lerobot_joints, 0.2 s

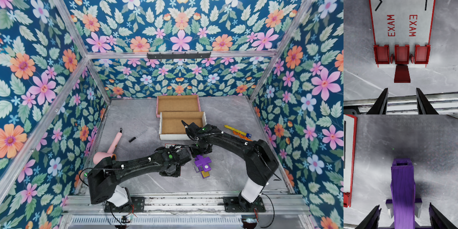R joints 40 101 74 -62 0 24, 245 -96 69, 0 0 -100, 29 -96 0, 69. L joints -63 88 61 -58 -6 -58, 141 69 78, 12 -2 -99, -9 -100 1, 39. Camera -107 50 910, 61 1 -79, 0 -100 -2
{"right_j1.pos": 39.9, "right_j2.pos": 101.0, "right_j3.pos": 74.4, "right_j4.pos": -61.7, "right_j5.pos": 0.1, "right_j6.pos": 24.5, "right_grip.pos": 72, "left_j1.pos": -63.1, "left_j2.pos": 87.9, "left_j3.pos": 61.0, "left_j4.pos": -57.7, "left_j5.pos": -5.7, "left_j6.pos": -57.9, "left_grip.pos": 40}

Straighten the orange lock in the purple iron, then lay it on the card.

{"right_j1.pos": 36.4, "right_j2.pos": 96.2, "right_j3.pos": 74.7, "right_j4.pos": -65.3, "right_j5.pos": -0.2, "right_j6.pos": 28.7, "right_grip.pos": 66, "left_j1.pos": -63.1, "left_j2.pos": 87.9, "left_j3.pos": 61.0, "left_j4.pos": -57.7, "left_j5.pos": -5.7, "left_j6.pos": -57.9, "left_grip.pos": 41}
